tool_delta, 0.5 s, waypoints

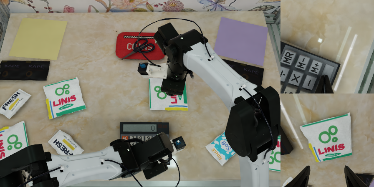R 100 760 387, -3 100 6, 23 -5 97, 60. L 56 835 161, 42 89 18, 39 0 -92, 0. Camera 864, -1 91 42, 100 1 0

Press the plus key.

R535510515507495477501 L530500466500512500500
